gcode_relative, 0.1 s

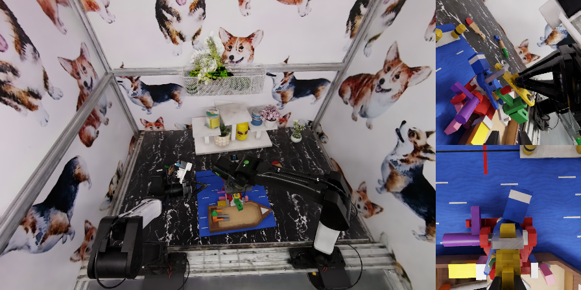R 249 -3 153, 37 1 -93, 7 -100 2, 7. L 249 132 166, 22 -96 -16, -55 -26 79, 17. Camera -145 74 863, 66 -1 -75, -3 -100 -2

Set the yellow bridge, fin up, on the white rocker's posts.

T1 G91 G1 X-0.1 Y0.4 Z-1.9 A0.2 B-1.8 C0.0 S0.0
T2 G91 G1 X0.0 Y0.0 Z0.0 A0.0 B0.0 C0.0 S16.0
